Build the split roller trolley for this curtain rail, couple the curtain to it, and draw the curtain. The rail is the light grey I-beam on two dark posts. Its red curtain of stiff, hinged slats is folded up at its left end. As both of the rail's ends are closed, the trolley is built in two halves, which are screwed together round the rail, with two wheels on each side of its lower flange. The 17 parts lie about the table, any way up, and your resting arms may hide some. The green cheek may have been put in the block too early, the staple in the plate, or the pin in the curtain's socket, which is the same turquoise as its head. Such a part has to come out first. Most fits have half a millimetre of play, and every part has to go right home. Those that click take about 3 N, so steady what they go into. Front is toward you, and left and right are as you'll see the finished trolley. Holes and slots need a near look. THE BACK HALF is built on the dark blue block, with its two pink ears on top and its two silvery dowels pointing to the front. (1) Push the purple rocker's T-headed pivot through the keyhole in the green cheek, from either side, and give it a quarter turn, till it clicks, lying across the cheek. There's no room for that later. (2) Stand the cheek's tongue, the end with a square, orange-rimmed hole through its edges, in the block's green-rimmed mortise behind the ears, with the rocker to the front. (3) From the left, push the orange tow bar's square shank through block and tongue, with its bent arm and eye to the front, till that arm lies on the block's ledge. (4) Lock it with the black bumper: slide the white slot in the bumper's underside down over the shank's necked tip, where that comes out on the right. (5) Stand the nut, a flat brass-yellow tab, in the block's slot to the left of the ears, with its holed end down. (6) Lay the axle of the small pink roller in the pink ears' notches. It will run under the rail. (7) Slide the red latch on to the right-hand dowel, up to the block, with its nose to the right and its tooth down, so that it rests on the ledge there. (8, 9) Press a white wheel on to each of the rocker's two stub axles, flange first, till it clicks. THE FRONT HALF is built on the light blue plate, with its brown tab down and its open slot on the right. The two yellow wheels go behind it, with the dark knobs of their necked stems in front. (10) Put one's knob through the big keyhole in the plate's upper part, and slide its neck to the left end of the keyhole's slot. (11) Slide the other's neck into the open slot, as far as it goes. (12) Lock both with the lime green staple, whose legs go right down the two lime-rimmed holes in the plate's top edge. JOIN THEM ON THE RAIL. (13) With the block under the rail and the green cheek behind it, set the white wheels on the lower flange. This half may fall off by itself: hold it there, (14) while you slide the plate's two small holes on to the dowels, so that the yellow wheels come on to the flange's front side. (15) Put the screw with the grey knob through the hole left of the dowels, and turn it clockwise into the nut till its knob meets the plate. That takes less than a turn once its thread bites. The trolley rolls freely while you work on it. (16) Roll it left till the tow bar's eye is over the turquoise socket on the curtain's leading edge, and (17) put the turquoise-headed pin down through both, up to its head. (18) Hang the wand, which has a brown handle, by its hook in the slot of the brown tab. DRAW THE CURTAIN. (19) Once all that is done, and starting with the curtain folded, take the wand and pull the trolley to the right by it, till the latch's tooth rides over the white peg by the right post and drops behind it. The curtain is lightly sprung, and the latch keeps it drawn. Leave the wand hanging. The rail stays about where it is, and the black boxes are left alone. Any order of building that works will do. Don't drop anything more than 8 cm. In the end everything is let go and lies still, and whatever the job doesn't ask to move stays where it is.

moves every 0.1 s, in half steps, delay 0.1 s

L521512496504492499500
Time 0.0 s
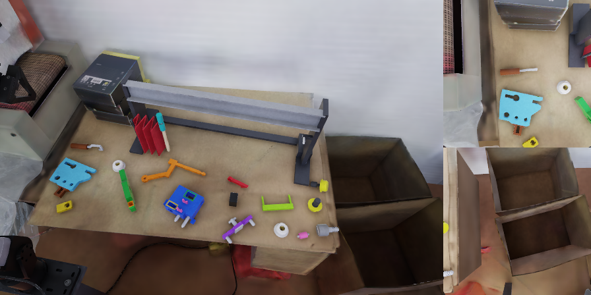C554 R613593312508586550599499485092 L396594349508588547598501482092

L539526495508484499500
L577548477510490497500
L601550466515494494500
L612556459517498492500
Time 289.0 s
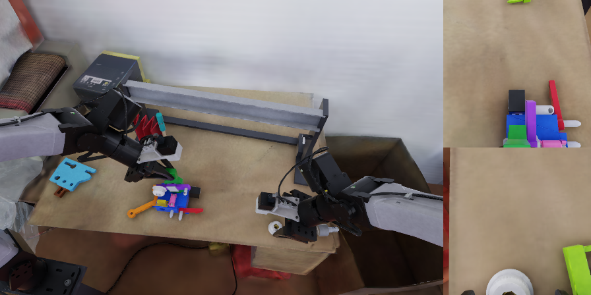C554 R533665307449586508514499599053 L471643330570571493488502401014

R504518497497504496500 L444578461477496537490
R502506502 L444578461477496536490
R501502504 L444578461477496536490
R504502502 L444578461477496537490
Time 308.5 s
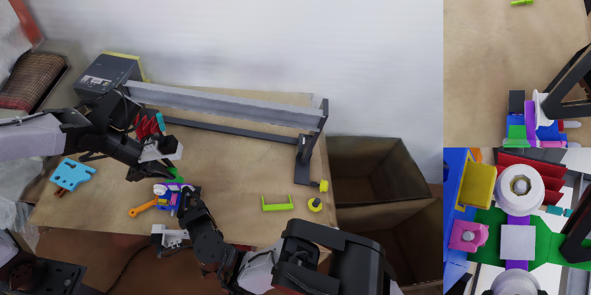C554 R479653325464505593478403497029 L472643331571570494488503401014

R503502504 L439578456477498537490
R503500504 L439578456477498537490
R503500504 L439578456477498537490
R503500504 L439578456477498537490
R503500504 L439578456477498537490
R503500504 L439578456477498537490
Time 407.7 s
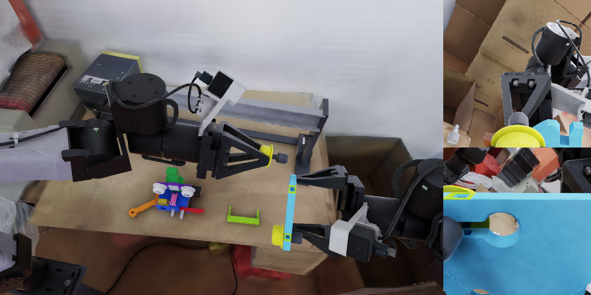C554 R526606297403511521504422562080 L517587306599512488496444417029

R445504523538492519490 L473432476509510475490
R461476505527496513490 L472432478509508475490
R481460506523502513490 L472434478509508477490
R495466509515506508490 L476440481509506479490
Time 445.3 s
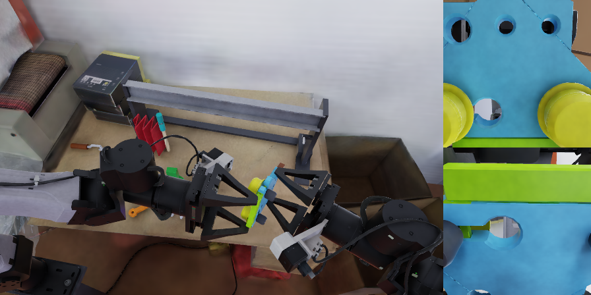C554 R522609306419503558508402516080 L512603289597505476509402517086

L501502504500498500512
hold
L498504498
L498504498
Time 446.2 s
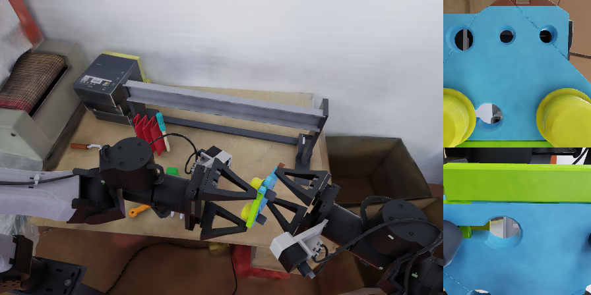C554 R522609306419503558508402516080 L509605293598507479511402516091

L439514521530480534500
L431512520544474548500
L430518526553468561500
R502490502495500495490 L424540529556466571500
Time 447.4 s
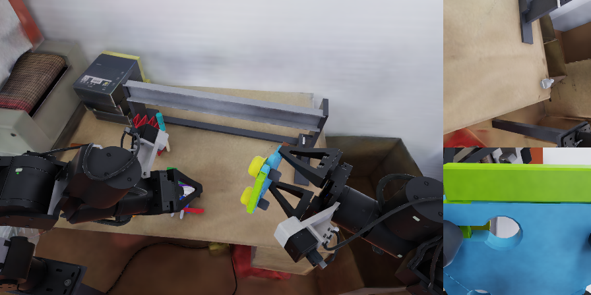C554 R521594306418502557508401515080 L484614308564561547576440476050

R508504499 L410580563560456570500
R508500499 L412582562560456572500
R508498499 L412580560561456574500
R506498501 L426568547554464565500
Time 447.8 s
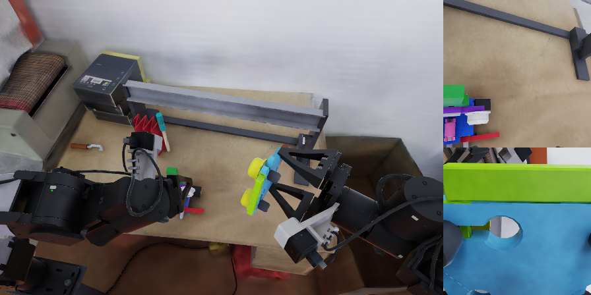C554 R522595305418503557507402516080 L477626318531557576595474481050

R506498503 L439556537545470556500
R503500504 L450544530531480542500
R503500504 L456538529520486533500
R503498504 L461522521513492524500
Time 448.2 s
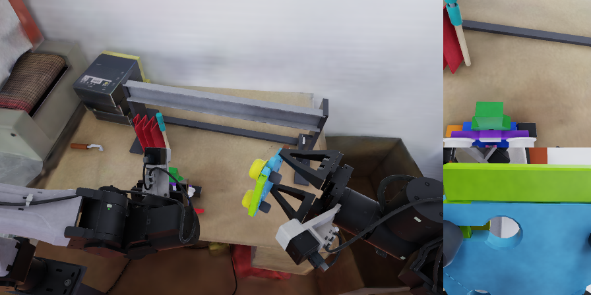C554 R522595305418504557507402517080 L475633321517551584599490486050

R504498502 L462516513509494521500
R502498502 L463516507508496519500
L465516506506496519500
L465518506506496519500
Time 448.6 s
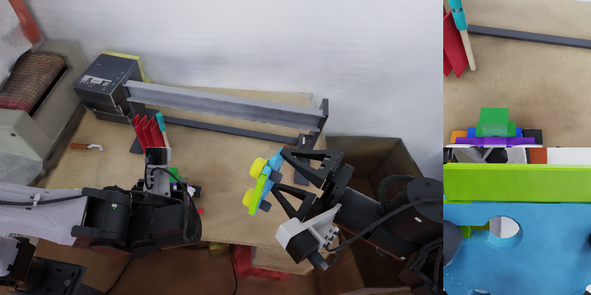C554 R522595306419504558507402516080 L474633322515550585599492487050

L465516504506496519500
L467516504506496517500
L477510503504498513500
L484506502501498510500
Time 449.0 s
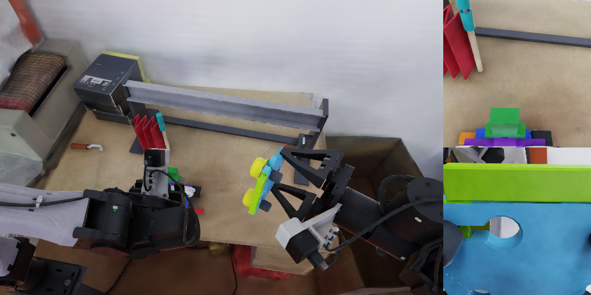C554 R522595306419504558507402516080 L471634323512548587599497488050

L490502501
L494502499
hold
hold
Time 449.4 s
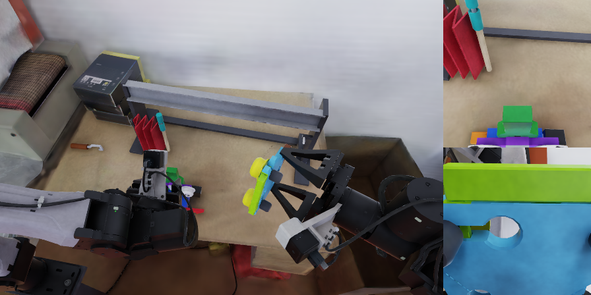C554 R522595306419504558507402516080 L470635323510548587599501488050

L504498500
L504496500
L506496499
L506498499
L504498499
L504496499
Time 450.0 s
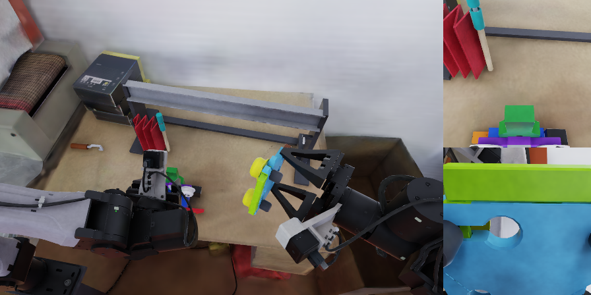C554 R522595306419504558507402516080 L469635323509549587599501489050

L504496499
L504496499
L504496499
L504498499
L502498500
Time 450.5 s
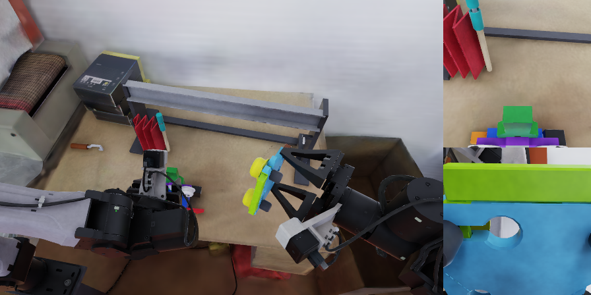C554 R522595306419504558507402516080 L470635323510548587599500489050

hold
hold
L510508517502504498500
L520514537502506496500
L516522546
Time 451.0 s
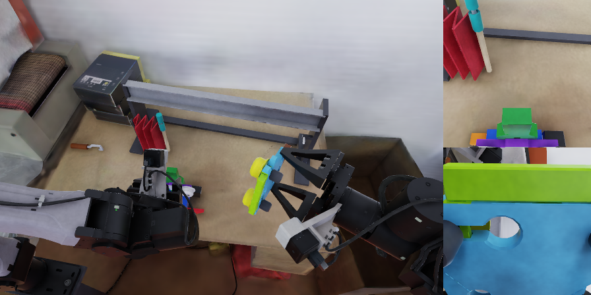C554 R522595306419504558507402516080 L471634327510547588599499490050

L509530541500504500500
L505532527498504502500
L502532516498502504500
L501528508496504503500
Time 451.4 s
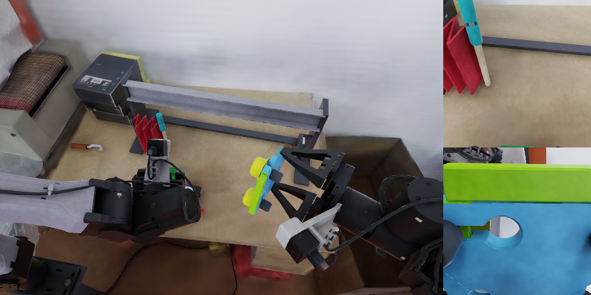C554 R522594306419503558507402516080 L471636332509546588600499491050

L500524502496504503500
L500522500496504501500
L500520498
L498522498
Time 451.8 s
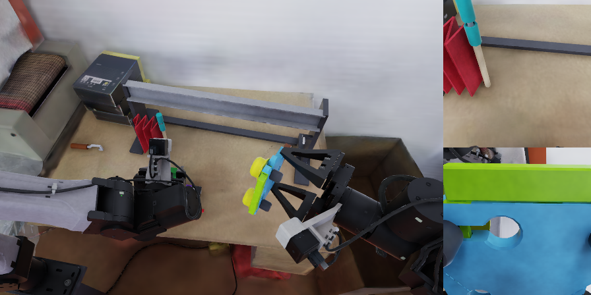C554 R522594306419503558507402516080 L471637332509547588600499491050

L498522498
L500518498
L502508500
L502504500
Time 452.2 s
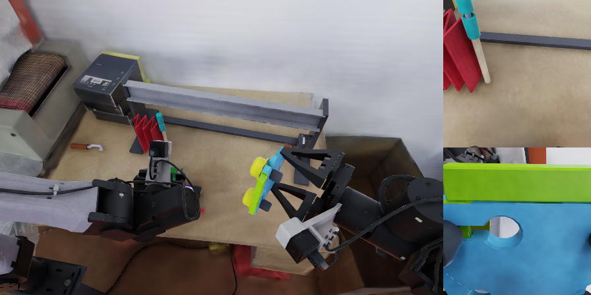C554 R522594306419503558507402516080 L471639332510548587599500489050

hold
hold
hold
L500500500500500502461
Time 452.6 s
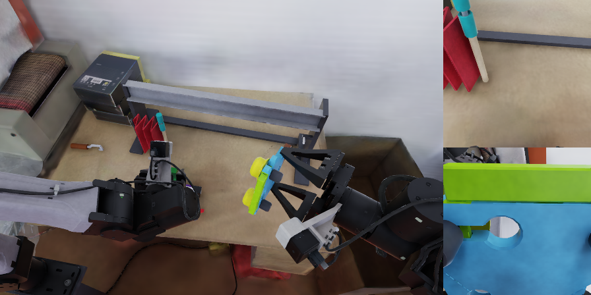C554 R522594306419503558507402516080 L471639332510548587599500489050

L498500500500500502461
L500500500500500500480
L498500500500500500488
L498500500500500500488
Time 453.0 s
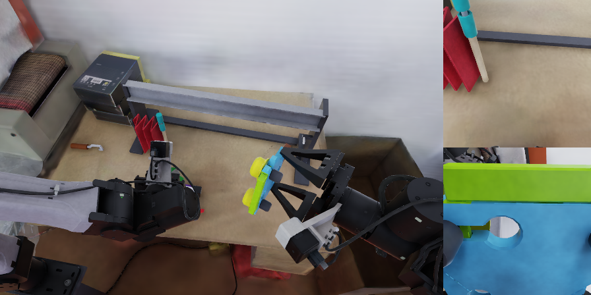C554 R522595306419504558507402516080 L471639332510548587599500489024

L500500500500500500488
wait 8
L498496500500500502490
L496492498
L494480499499502506490
L494468499499504508490
L495428507503508510490
L494390515504512513490
L494340532507512507490
L498298546512510499490
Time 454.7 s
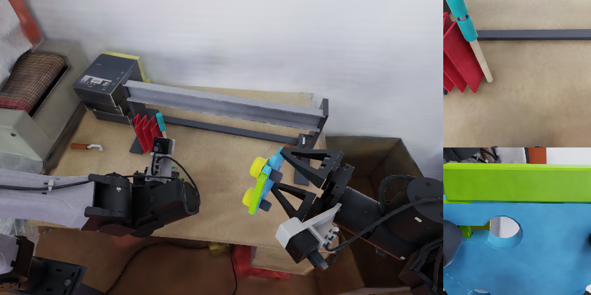C554 R522595306419504558507402516080 L469631334509553585598510483024

L505272559515510490490
L500272563517510490490
L496282566517510490490
L496288568517510490490
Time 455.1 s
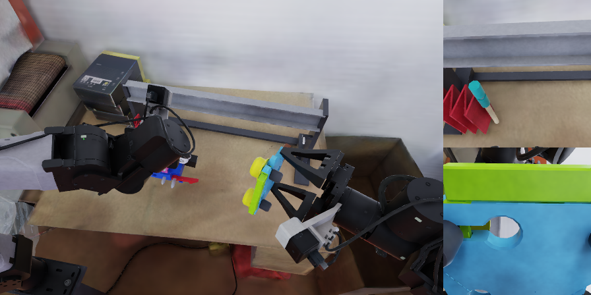C554 R522595306419504558507402516080 L471607344513549586598507481024

L498304568518510486490
L504326567518508484490
L507382559516506488490
L510422552513502490490
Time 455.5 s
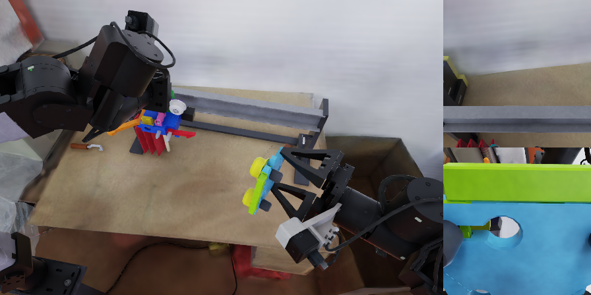C554 R522595306419504558507402516080 L470585357516544588598505480024

L508442529511502489490
L510436515512502483490
L507426505515502480490
L506420503515502478490
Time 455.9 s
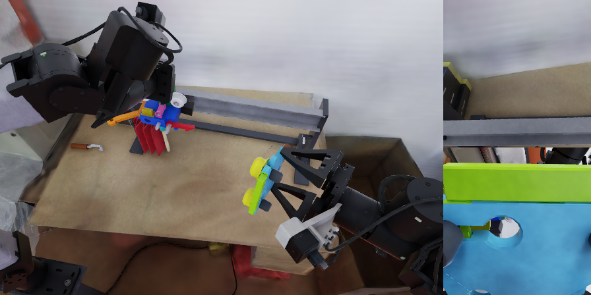C554 R522595306419504558507402516080 L471587359516547587597508478024

L504420502517500478490
L504420502517500478490
L501426504515498480490
L500440502512498481490
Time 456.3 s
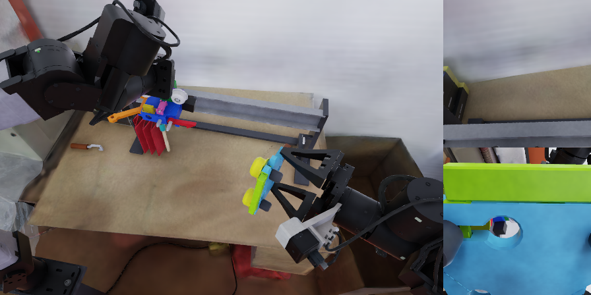C554 R522595306419504558507402516080 L472582360518544588597504478024

L498458502510498485490
L496476500507498491490
L492484499505498495490
L490488497
